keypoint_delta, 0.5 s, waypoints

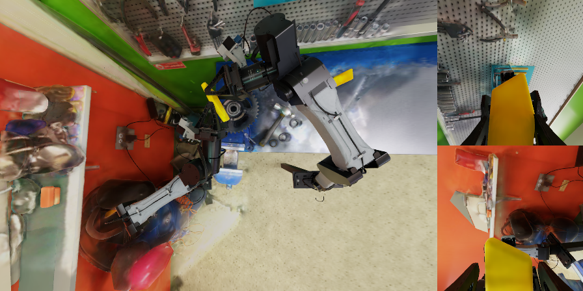R -95 418 161, -95 24 -20, 21 96 16, 65. L -99 425 126, 11 -24 96, -16 -96 -22, 49. Camera 826, -20 98 4, 98 20 0

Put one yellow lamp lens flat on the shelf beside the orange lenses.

R537499504495507510506514508 L458490499499519506482495498
